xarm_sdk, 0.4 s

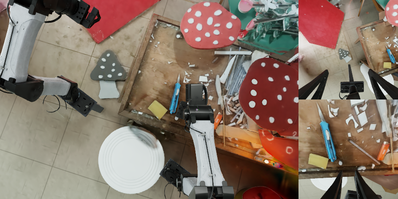R 237 -146 98, 13 2 -99, 28 -96 2, 30. L 275 349 309, 44 -2 -90, -1 -100 2, 94. Camera 72 -66 1010, 12 9 -99, 60 -80 0
right.set_servo_cartesian([237.2, -146.1, 98.0, 178.7, -7.6, 16.5])
right.set_gripper_position(274)
left.set_servo_cartesian([275.0, 349.3, 308.8, 178.7, -26.2, -0.1])
left.set_gripper_position(848)

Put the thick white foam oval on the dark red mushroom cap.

right.set_servo_cartesian([211.5, -128.6, 69.2, 179.2, -9.8, 13.2])
right.set_gripper_position(267)
left.set_servo_cartesian([275.0, 349.2, 308.9, 178.7, -26.2, -0.1])
left.set_gripper_position(850)
